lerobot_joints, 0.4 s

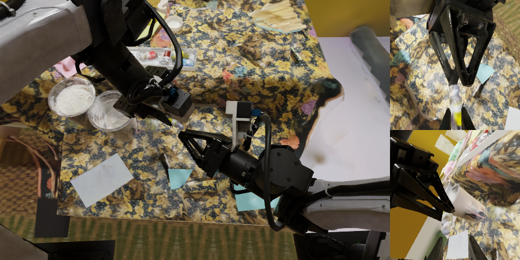R joints 56 102 23 74 2 56, 242 40 131, 58 81 -7, 43 -37 -82, 26. L joints -25 109 94 -79 35 103, 272 76 151, -28 -50 -82, -81 58 -8, 10. Camera 71 40 562, 39 -3 -92, -3 -100 2
{"right_j1.pos": 55.7, "right_j2.pos": 101.7, "right_j3.pos": 23.3, "right_j4.pos": 74.3, "right_j5.pos": 1.9, "right_j6.pos": 55.7, "right_grip.pos": 29, "left_j1.pos": -25.3, "left_j2.pos": 108.7, "left_j3.pos": 94.1, "left_j4.pos": -79.1, "left_j5.pos": 35.3, "left_j6.pos": 103.4, "left_grip.pos": 11}

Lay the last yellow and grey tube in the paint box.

{"right_j1.pos": 55.8, "right_j2.pos": 100.7, "right_j3.pos": 22.6, "right_j4.pos": 75.3, "right_j5.pos": 2.6, "right_j6.pos": 55.4, "right_grip.pos": 29, "left_j1.pos": -25.6, "left_j2.pos": 109.2, "left_j3.pos": 94.4, "left_j4.pos": -79.5, "left_j5.pos": 34.4, "left_j6.pos": 103.1, "left_grip.pos": 6}
